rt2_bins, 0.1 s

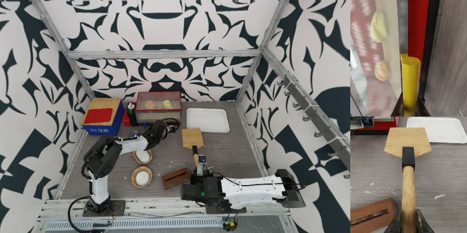R 142 -168 136, 79 3 -61, 2 -100 -2, 19. L 452 55 94, 88 2 -48, -48 0 -88, 13. Camera -120 -47 884, 63 -1 -78, -2 -100 0

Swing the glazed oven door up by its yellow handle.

0 128 128 128 128 128 128 255 125 128 133 128 141 128 255
